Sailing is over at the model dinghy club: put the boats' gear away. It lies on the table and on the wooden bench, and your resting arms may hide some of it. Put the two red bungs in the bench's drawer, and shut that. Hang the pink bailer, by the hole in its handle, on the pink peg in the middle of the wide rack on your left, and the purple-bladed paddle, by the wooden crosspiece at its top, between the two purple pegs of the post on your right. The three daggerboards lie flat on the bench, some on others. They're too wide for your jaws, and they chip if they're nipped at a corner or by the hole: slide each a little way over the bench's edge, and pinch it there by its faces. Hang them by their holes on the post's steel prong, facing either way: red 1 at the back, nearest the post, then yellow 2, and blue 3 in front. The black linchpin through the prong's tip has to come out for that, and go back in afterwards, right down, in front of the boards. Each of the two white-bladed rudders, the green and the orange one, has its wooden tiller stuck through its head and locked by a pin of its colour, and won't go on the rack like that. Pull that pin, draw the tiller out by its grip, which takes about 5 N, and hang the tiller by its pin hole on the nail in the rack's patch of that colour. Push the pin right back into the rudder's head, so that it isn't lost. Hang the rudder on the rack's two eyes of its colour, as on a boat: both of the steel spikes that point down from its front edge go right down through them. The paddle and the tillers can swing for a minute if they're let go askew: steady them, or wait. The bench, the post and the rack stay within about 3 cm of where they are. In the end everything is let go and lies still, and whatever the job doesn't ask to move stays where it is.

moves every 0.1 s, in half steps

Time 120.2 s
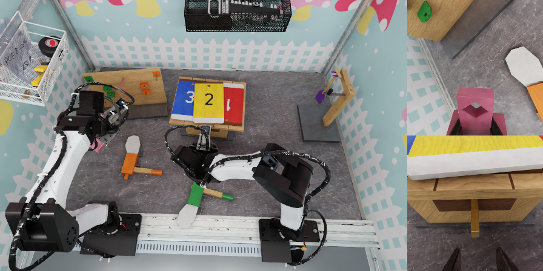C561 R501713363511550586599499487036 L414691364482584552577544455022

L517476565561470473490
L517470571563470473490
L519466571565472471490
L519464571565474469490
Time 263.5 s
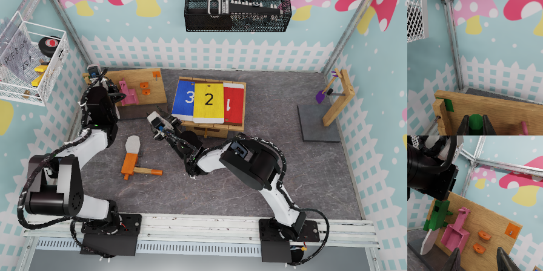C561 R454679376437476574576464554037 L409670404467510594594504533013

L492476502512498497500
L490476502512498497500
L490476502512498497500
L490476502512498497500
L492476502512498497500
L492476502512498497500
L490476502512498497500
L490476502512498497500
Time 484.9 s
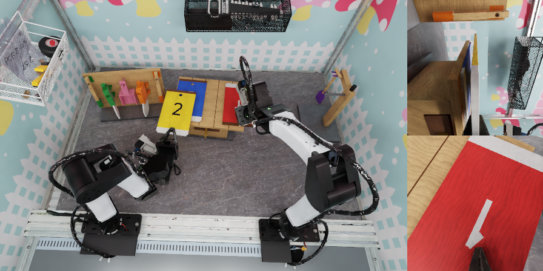C561 R536698386479576562593495537000 L472694366515502599502400502004

R512426493558434509500
R514428491562436505500
R514430489564438503500
R515432487568440499500
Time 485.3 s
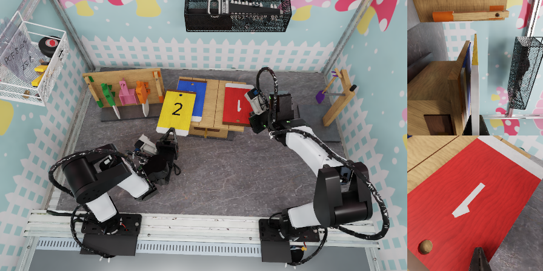C561 R544698382463566566582489556000 L472694366515502599502400502004

R515436485570442497500
R515434483572442495500
R513428485576444493500
R513422485580446490500
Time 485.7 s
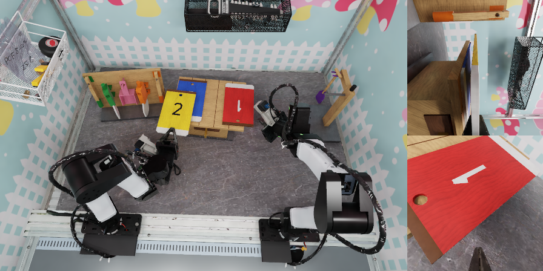C561 R552701378453556568570477568000 L472694366515502599502400502004

R513420483582446488500
R513422483583448484500
R513424481583450482500
R513428477583452480500
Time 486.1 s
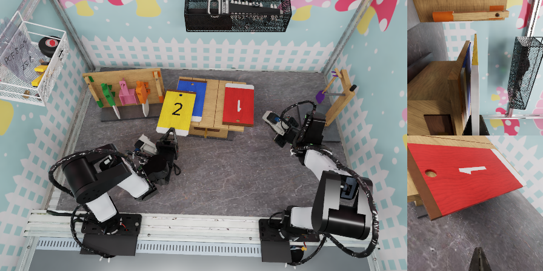C561 R559699375444542571557457570000 L472694366515502599502400502004

R515434475583454478500
R517440473583456476500
R517446471581458474500
R517448469581460472500
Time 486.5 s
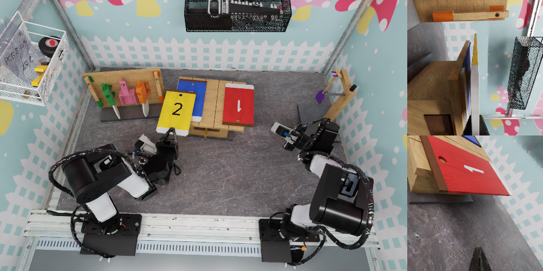C561 R566699372438528573544436562000 L472694366515502599502400502004

R517446469581460470500
R509452474581462468514
R499456478578462464507
R470466497576464462517
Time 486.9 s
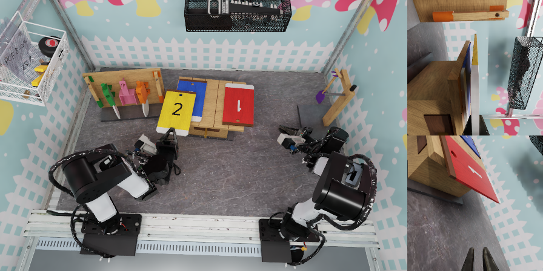C561 R570699370432516571531418548011 L472694366515502599502400502004

R451470514576466460510
R435476529572470463523
R429472533568474465515
R442464537567480469508
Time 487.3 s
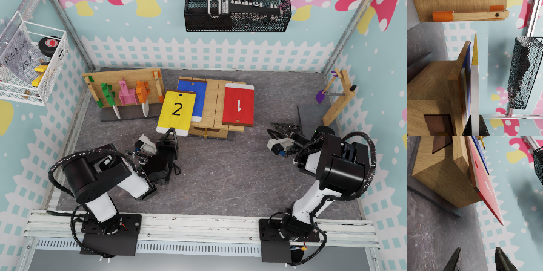C561 R560703374424511564515407534034 L472694366515502599502400502004

R467454530557488475500
R475452529553492480505
R477456523549492482505
R471462523545492484500
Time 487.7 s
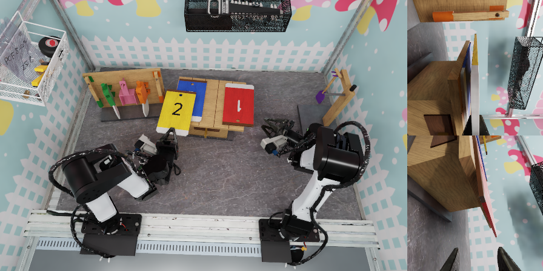C561 R556703378422508563507403522038 L472694366515502599502400502004

R475464519541492486500
R479460515540492488500
R481460513538492488500
R484460509534494490500
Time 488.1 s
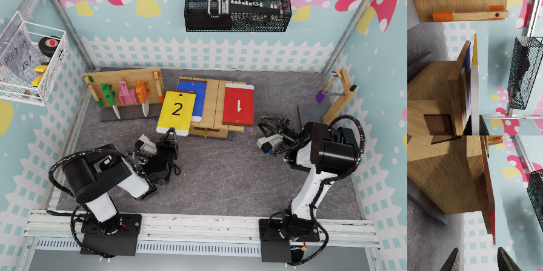C561 R553704381421506562504401515038 L472694366515502599502400502004

R484462509532494491500
R482464509532494491500
R482464509532492491500
R486464505530494493500
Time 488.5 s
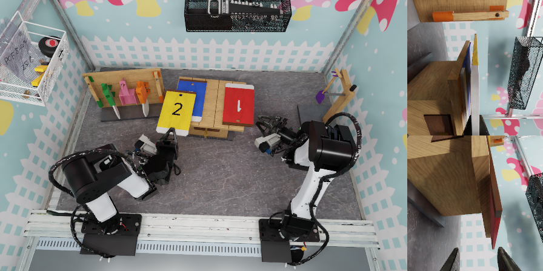C561 R552704382421505561503401511038 L472694366515502599502400502004

R490462502528494493500
R492460500526494493500
R492460500524494493500
R492462498524494495500
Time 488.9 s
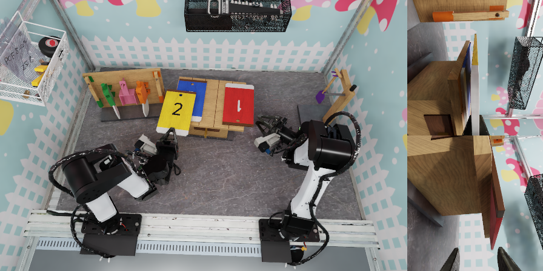C561 R551704383421504561502400510038 L472694366515502599502400502004

R492462498522494495500
R492462498522494495500
R492462498522494495500
R492462498522494495500
R492462498522494495500
R492462498522494495500
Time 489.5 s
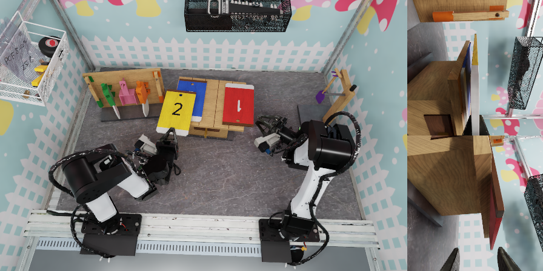C561 R551704383421504561502400509038 L472694366515502599502400502004

R492464498522494495500
R492466498520494495500
R494472496516496495500
R496476496512496497500
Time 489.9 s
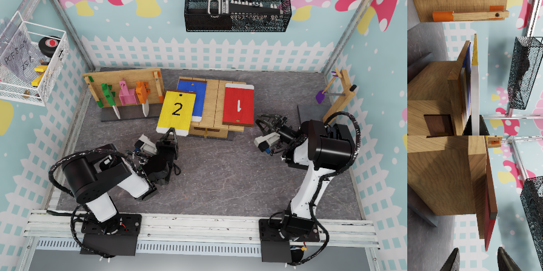C561 R551703383421502561501400505038 L472694366515502599502400502004

R496476496512496497500
R496476496512496497500
R496476496512496497500
R496478496512496497500
R496480496510496498500
R496480496510496498500
